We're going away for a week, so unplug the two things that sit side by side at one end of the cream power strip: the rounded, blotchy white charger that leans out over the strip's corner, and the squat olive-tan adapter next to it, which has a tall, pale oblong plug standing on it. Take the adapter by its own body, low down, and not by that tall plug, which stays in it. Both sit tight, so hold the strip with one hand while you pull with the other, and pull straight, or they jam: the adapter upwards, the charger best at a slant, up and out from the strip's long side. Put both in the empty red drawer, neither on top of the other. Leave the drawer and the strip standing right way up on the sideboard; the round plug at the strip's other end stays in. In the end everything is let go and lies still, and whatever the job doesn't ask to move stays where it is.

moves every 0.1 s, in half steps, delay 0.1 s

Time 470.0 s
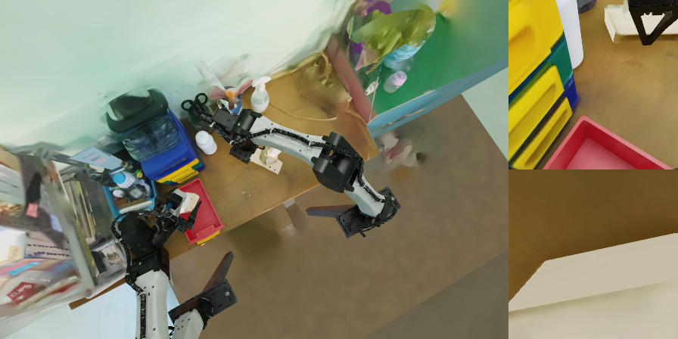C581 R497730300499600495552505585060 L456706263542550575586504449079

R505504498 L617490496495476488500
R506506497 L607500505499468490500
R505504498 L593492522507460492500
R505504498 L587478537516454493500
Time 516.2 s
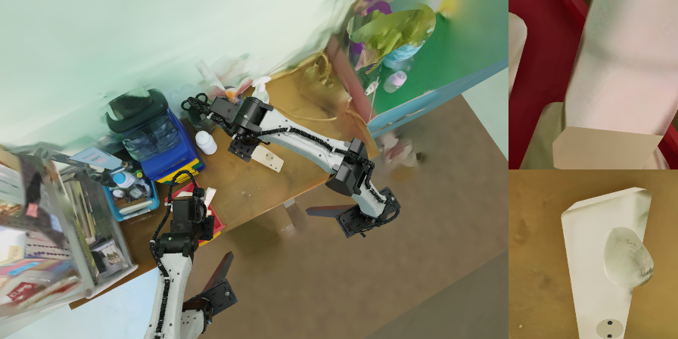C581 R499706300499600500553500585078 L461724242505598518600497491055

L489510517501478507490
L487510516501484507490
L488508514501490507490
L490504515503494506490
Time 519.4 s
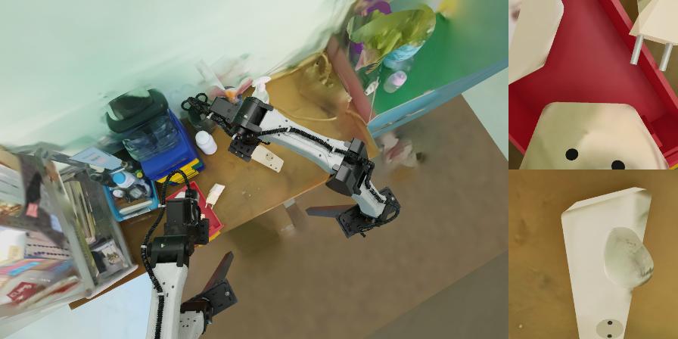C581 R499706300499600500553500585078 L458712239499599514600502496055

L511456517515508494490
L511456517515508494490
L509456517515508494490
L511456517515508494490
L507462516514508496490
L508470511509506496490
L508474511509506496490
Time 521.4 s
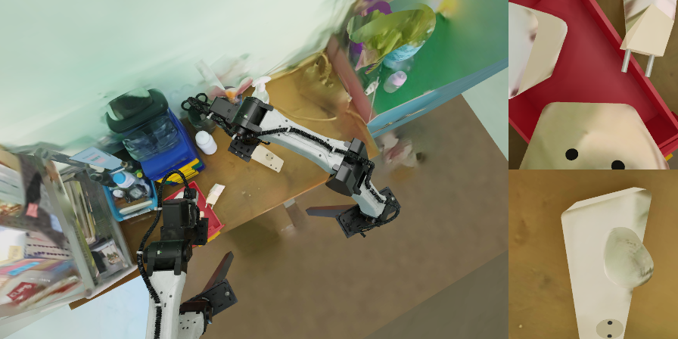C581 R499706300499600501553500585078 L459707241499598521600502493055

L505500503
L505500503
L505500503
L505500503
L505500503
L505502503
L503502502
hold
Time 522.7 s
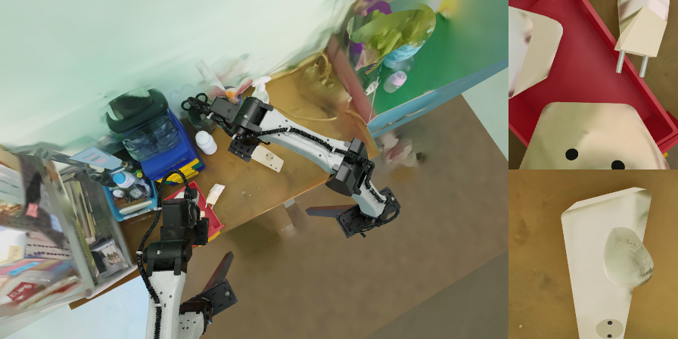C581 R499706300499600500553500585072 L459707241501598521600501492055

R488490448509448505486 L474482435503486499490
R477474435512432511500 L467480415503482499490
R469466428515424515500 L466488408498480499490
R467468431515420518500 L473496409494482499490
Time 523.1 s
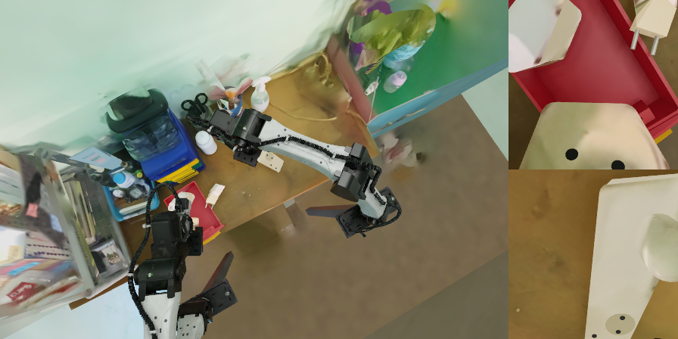C581 R500707292501600500534499594053 L456701235499596526600501499055

R467476440515420515500 L478504419491486500490
R464484446515420515500 L480506425492486498490
R457488451513420514500 L483508436492490498490
R454488451512420516500 L486510442492490498490
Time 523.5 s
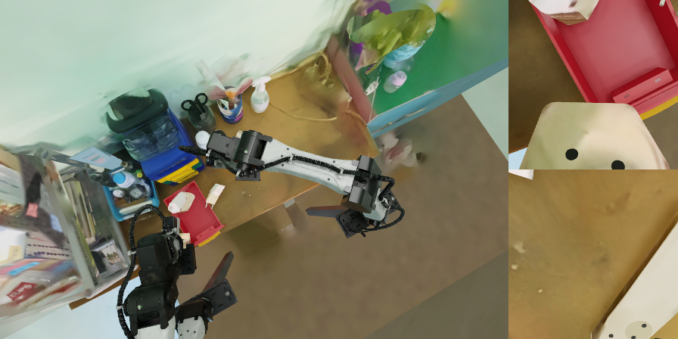C581 R498706282496600503498497600053 L451698224497596527600501508055

R449488456512420516500 L496514459492496498490
R448490457510420515500 L500518470492498498490
R444492457507418516500 L502520480492500498490
R438496459506418515500 L502520485492498498490
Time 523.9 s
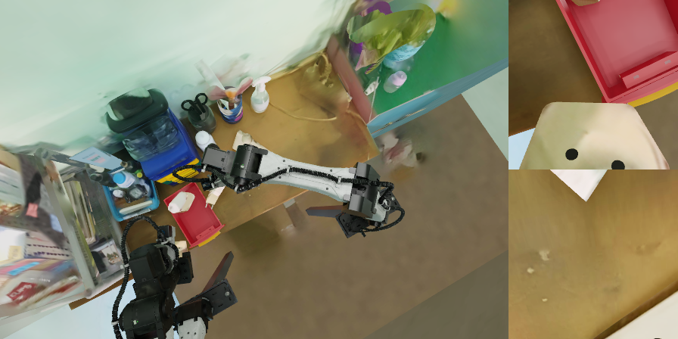C581 R493706276491599504462492592053 L450696220496596526599501510055

R431498459505418516500 L501520487494498499490
R425506458503418515500 L500520488495498497490
R429518456500422512500 L500520488495498497490
R434526454498426508500 L500520488494498499490
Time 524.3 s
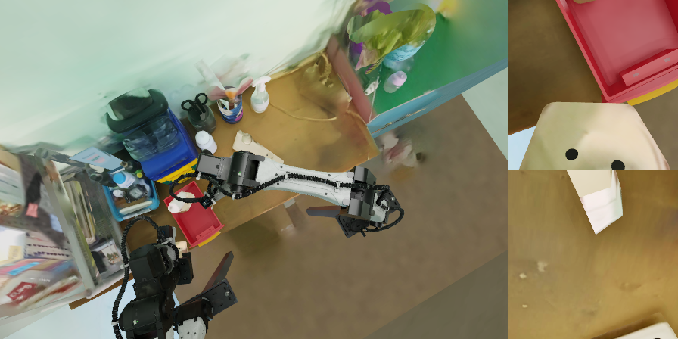C581 R486704272483599504433486573053 L450697220496596526600501510055

R442524456498434508500 L501520489494498499490
R448518457498442508500 L501520489494498499490
R456516460496450507500 L501520489494498499490
R457516462494456506500 L500520488494498499490
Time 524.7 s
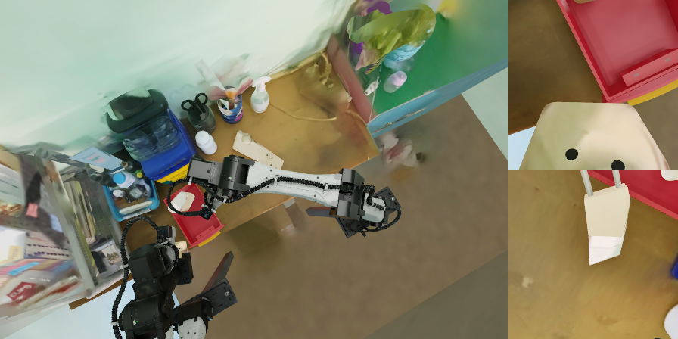C581 R480706269481598501416483551053 L450697220496596526600501510055

R467516468494468503500 L500520488494498499490
R477518471493478501500 L500514491
R483518472493484501500 L499510493
R485516473493488501500 L499510493
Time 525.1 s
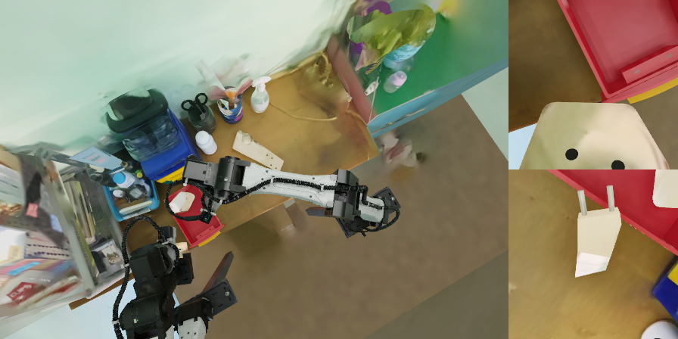C581 R477706268479598500411481541053 L450698219497597525600501510055

R485516473493488501500 L499510493
R485516473493490501500 L499510493
R485516473491490500500 L499510493
R485516473491490500500 L498510495
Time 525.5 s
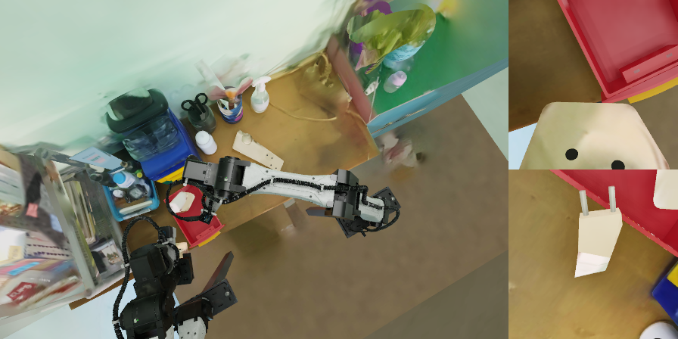C581 R477706268479598499410481540053 L450698219497597524600501510055

R485516473491490500500 L499506497
R487518474491492500500
R487518474491492500500
R487518474491492500500
R487518474492492498500
R483534472492496498500
R478550469491498495500
R475566468491502495500
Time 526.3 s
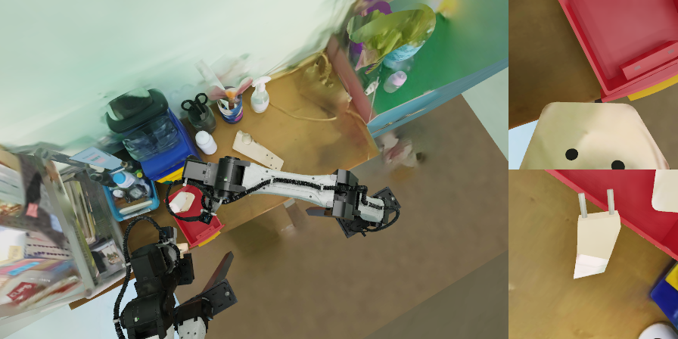C581 R476706268478598499410481539053 L450699218497597523600501510055

R472578468490506494500
R471576470490506497500
R472574473490506497500
R475574475493502496500
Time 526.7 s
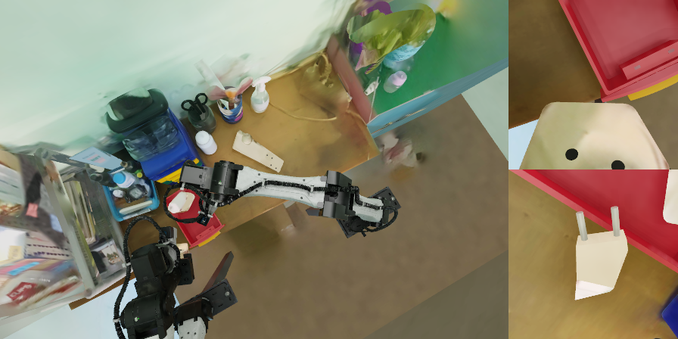C581 R474712266481598498411483542053 L450699218497597523600501510055

R478572474492500498500
R480568475492500498500
R483562477494500499500
R483558477494498499500
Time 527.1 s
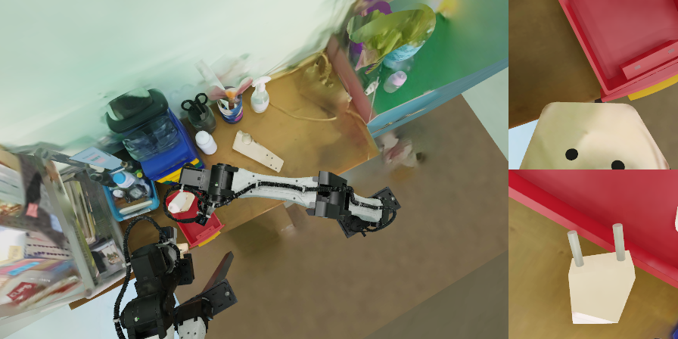C581 R473718266481598498411484543053 L450699218497597523600501510055

R486556476494498499500
R486550476494498499500
R489544475495498497500
R490540476493498496500
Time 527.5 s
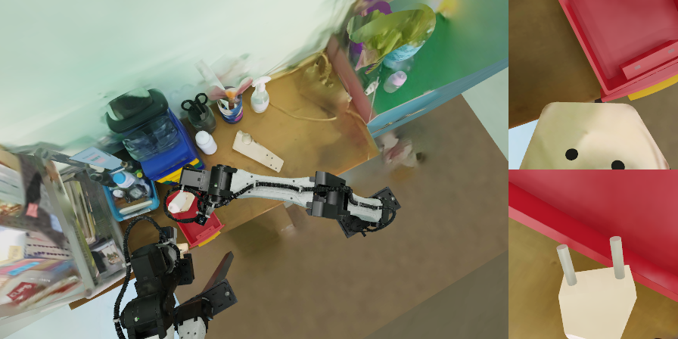C581 R472721266481598498412483544053 L450699218497597523600501510055

R492538477493498496500
R491534479495498497500
R491532479494498499500
R491530479494498499500
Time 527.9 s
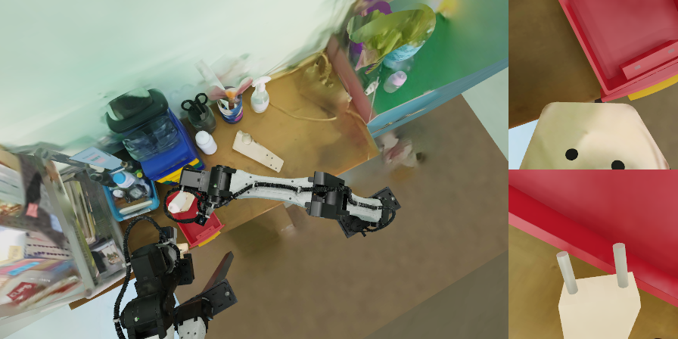C581 R472722265481598498411484544053 L450699218497597523600501510055

R492530477494498499500
R494532478493498496500
R494532478493498496500
R494530478493498496500
R494530478493498496500
R494530478493498496500
R494530478493498496500
R494530478493498496500
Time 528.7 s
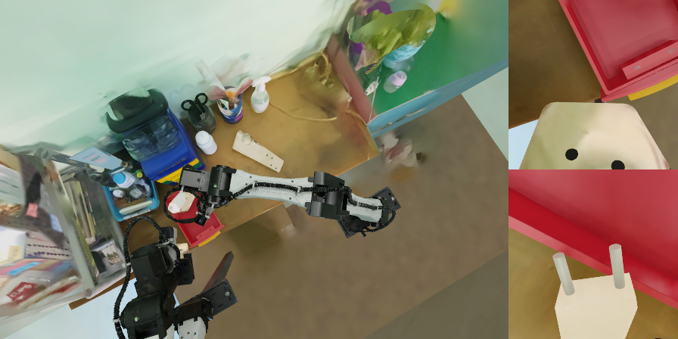C581 R472723265481598498412484544053 L450699218497597523599500510055

R493526480494498499500
R493510484
R491496491
R491494495
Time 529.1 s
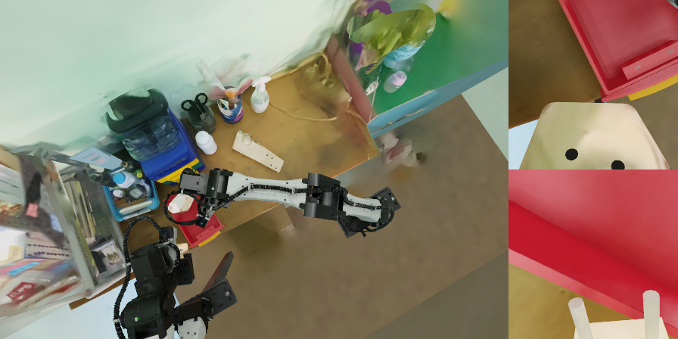C581 R472727263484599496411487543053 L450699218497597523599500510055

R493494496
R495494497
R495494497
R495494497
R495494497
R495494497
R495496497
R497496498
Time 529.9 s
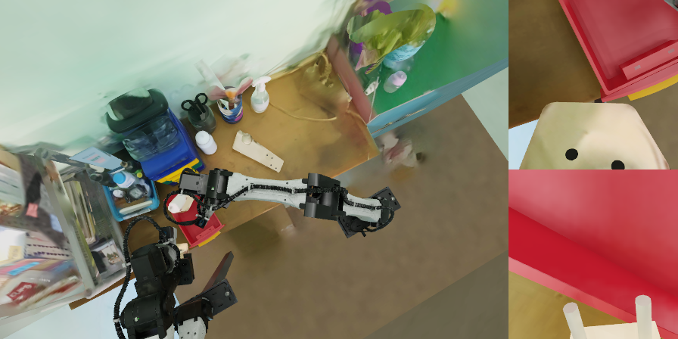C581 R471727263483598495411486543053 L450699218497597523599500510055

R498496499
R500496500
hold
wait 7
R503498499500500500460
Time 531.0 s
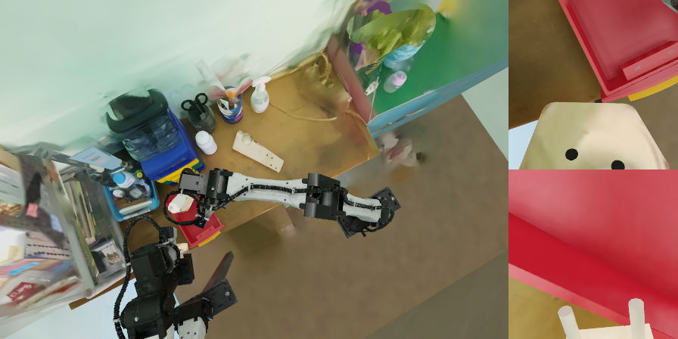C581 R471727263482598495411486543053 L450699218497597523599501510055

R501498498500500500460
R501496498500500500467
R503496499500500500469
R503496499500500500469
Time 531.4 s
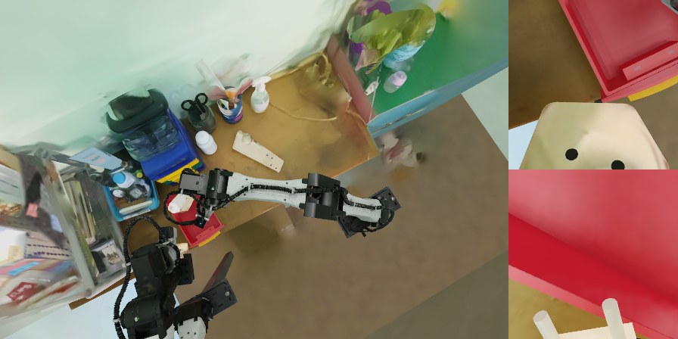C581 R471727263482598495411486543033 L450699218497597523599501510055

R503496499500500500469
R503496499
R503496499
R503496499
hold
hold
R503496499
hold
R503496499
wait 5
R508480507501508498490
R516462513503518499490
R525458516505540496490
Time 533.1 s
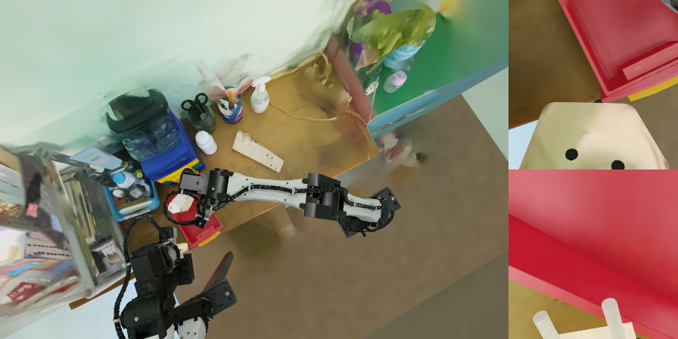C581 R471727263482598495412486545033 L450699218497597523599501510055

R535454519507558495490
R538462521508572493490
R539476520511578492490
R539486517512582491490
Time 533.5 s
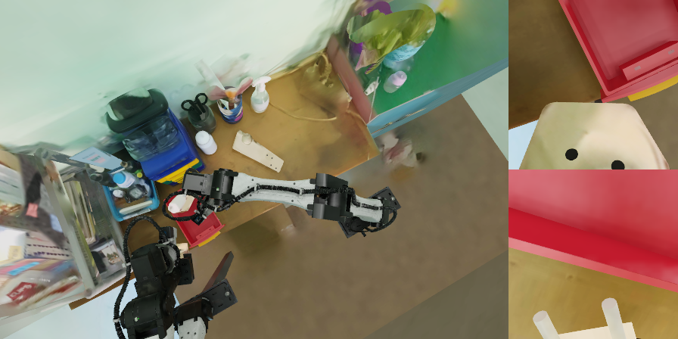C581 R475723263483599498425489565033 L450699218497597523599501510055

R537492516513584489490
R536490518513586489490
R538486521514586492490
R540488522515584490490
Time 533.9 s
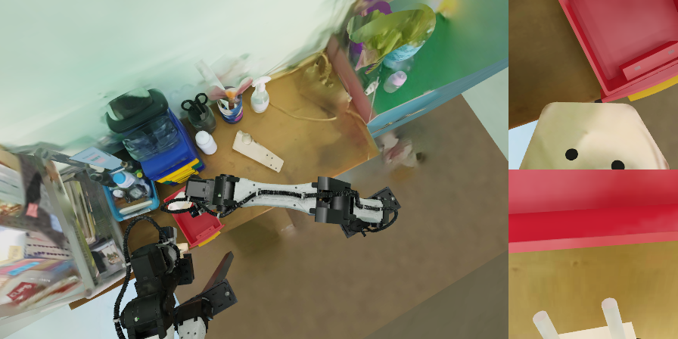C581 R480724263490599505455491589033 L450699218497597523599501510055

R541488521515582490490
R537488520515576490490
R533490518515572490490
R529500518515560490490
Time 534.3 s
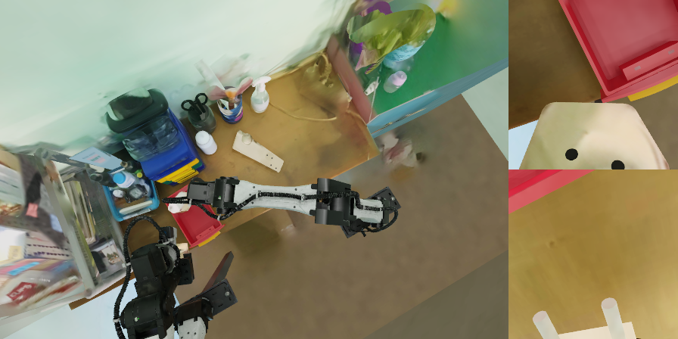C581 R484724263498600509490491599033 L450699218497597523599501510055

R522510519513552489490
R513520518512540491490
R509528517511530488490
R506528517510520490490
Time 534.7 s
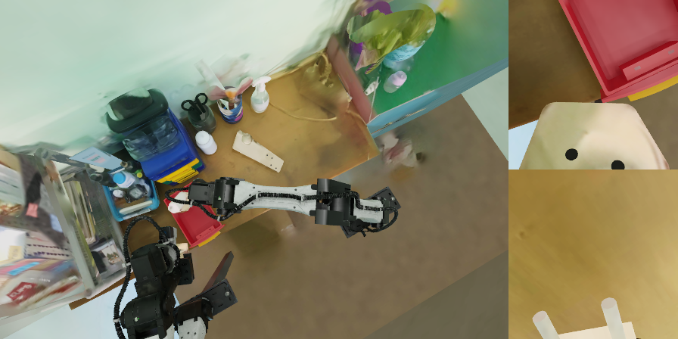C581 R487724263503599510514490598033 L450699218497597523599501510055

R506526517511512488490
R506522517510506490490
R504518518510502490490
R504518518510502490490
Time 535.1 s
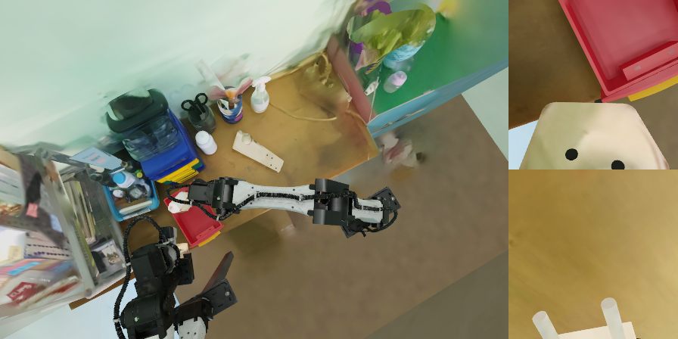C581 R487725263504599509520490597032 L450699218497597523599501510055

R504518518510500490490
R504518518512500491490
R504518518512500491490
R504518518512500491490
R504518518510500490490
R504518518510500490490
R506516515509500491490
R506510515508500493490
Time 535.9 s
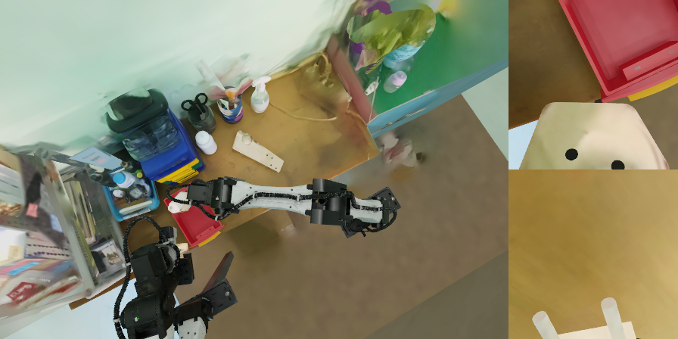C581 R487727264506599510520489597032 L450699218497597523599501510055

R504508514508500493490
R504508514508500493490
R504508514508500493490
R505508512508500493490
R505508512507500495490
R504508509507500495490
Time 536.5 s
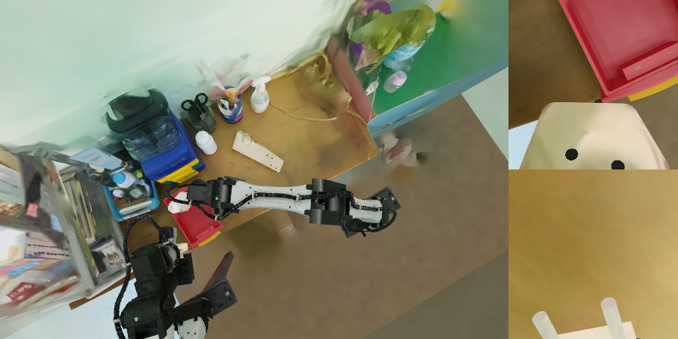C581 R487727264506599512520487597032 L450699218497597523599501510055

R504508509505500496490
R503508506505500496490
R503508506505500496490
R503508506505500496490
R503508506505500496490
R503508506505500496490
R503508506505500496490
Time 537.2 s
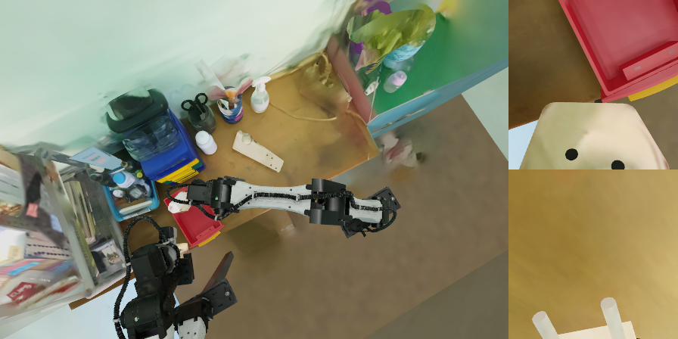C581 R487727264506599512521486597032 L450699218497597523599501510055

R503508506
R503504504
R503504504
R501504503
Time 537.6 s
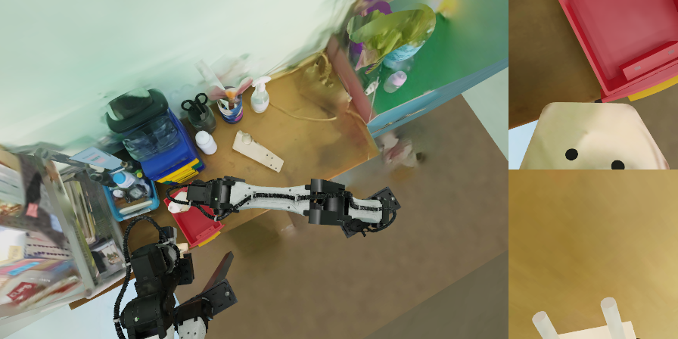C581 R487727265507599514520485597032 L450699218497597523599501510055

R501504503
R501504503
R501504503
R501504503
R501504503
R501504503
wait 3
R502502501500500500533
R502502501500500500533
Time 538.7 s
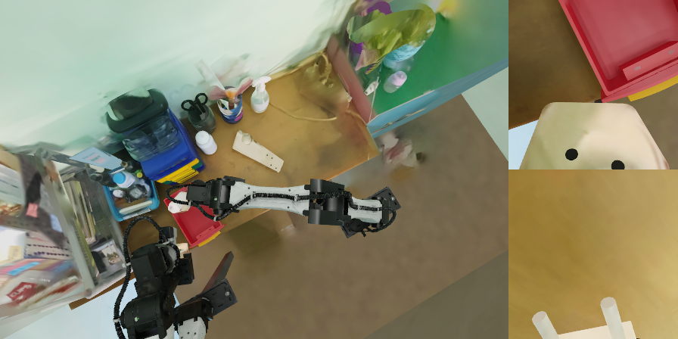C581 R488727265508599514520484597034 L450699218497597523599501510055

R502502501500500500528
hold
hold
hold
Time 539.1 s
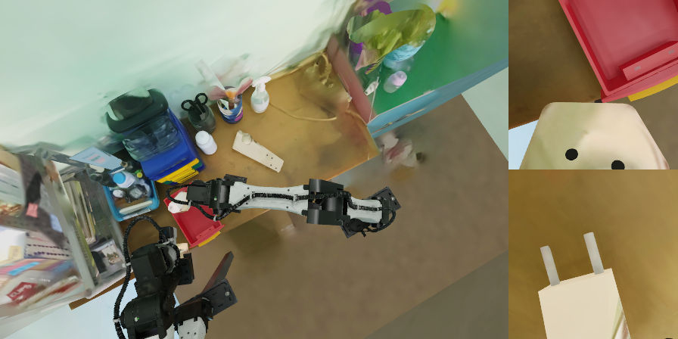C581 R488728265509599515520484597064 L450699218497597523599501510055

hold
R503482499500498516500
R504468497500496530500
R504448497501494551500
R497436496502492567500
R480432496503490584494
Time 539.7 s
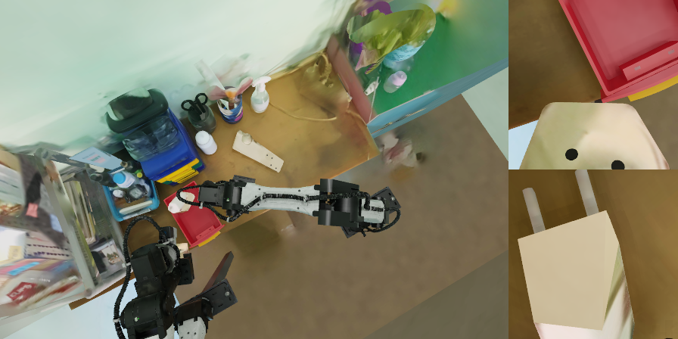C581 R495729264503599515521485597064 L450699218497597523599501510055

R464434494504490591494
R456444494504490596500
R453448494505488599500
R452446492505488599500
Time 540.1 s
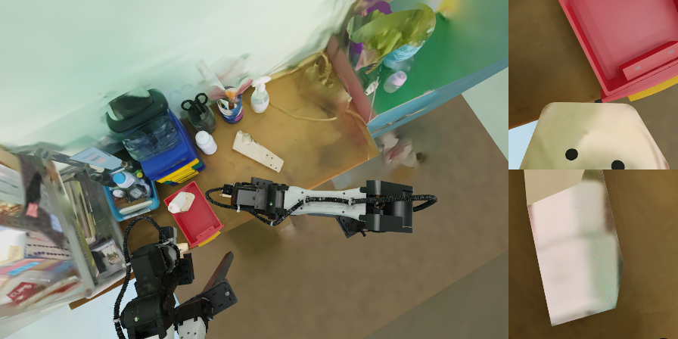C581 R503728264473595518523488597059 L450699218497597523599501510055

R449438492505488599500
R444428494506490597500
R449428492505488590500
R452428492505488581500
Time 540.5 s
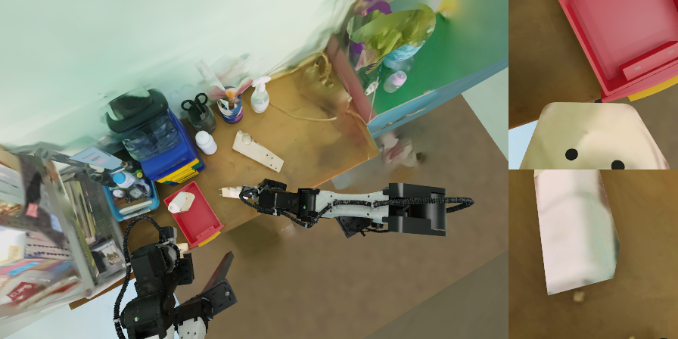C581 R506729263444580521525492597059 L450699218497597523599501510055

R457428490504488575500
R462428490504488566500
R464428491504488562500
R460430494504490550500
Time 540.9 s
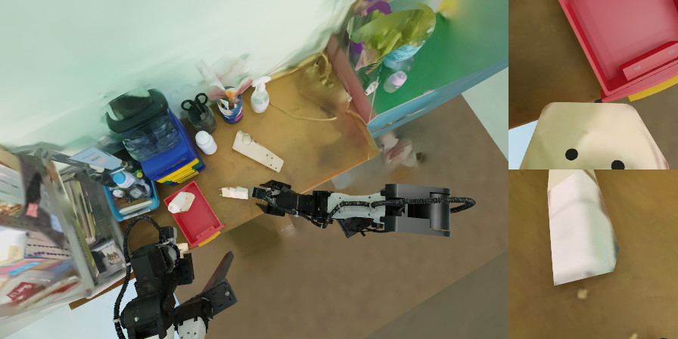C581 R506729263427565521525496597059 L450699218497597523599501510055

R460434494503490540500
R463440493503490531500
R470450492502490526500
R474456493502492522500
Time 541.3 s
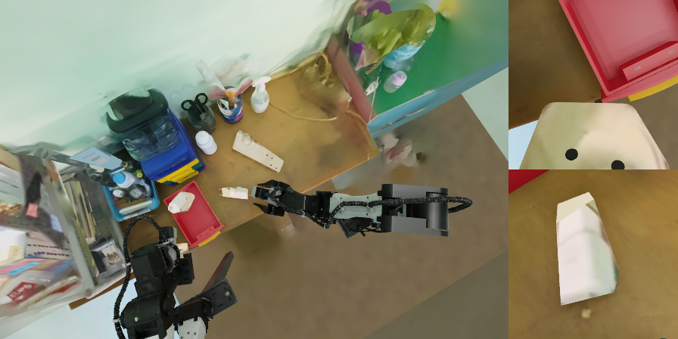C581 R504726263421557521524498597059 L450699218497597523599501510055

R477460492500492521500
R479462493501492519500
R479462493501492519500
R479462493501492519500
R479462493501492519500
R479462493501492519500
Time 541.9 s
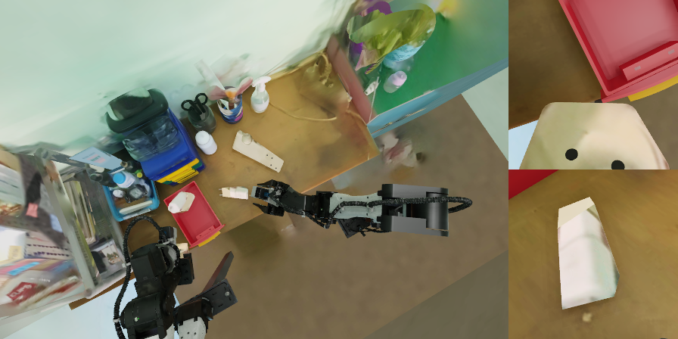C581 R504725263420556521524498597059 L450699218497597523599501510055

R481464494501492519500
R484470496501494514500
R489476499501496510500
R492482498501498507500
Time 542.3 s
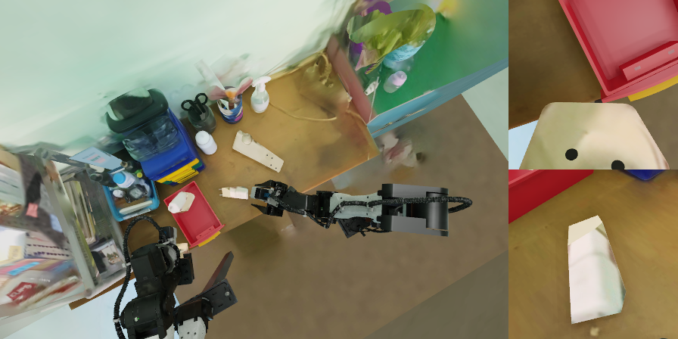C581 R502723262417552519522499598059 L450699218497597523599501510055

R493482501501498507500
R493482501501498507500
R493482501501498507500
R494482499501498507500
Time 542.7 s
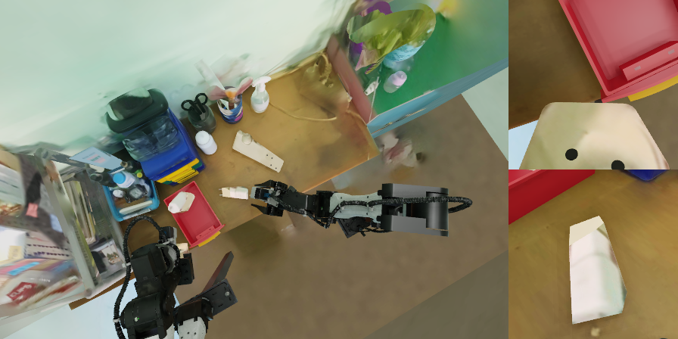C581 R502723262417552518521499598059 L450699218497597523599501510055

R494482499501500507500
R494482499501500507500
R493482501501500507500
R493482501501500507500
R493482501501500507500
R488486500510496508492
R483490502518494508492
R477496503527492506495
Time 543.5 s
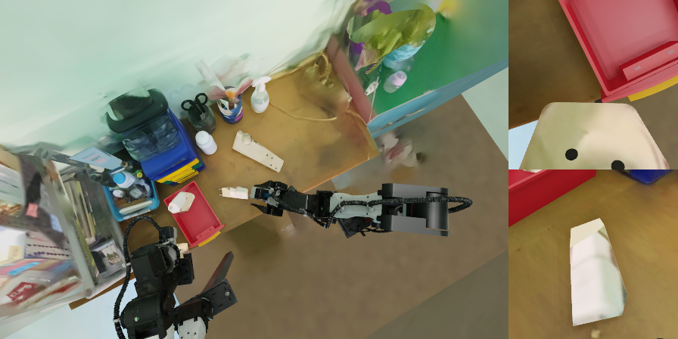C581 R502722262416551518520498598053 L450699218497597523599501510055

R477506503532492504500
R476502507535492503500
R473494508536492506500
R468490508535494508500
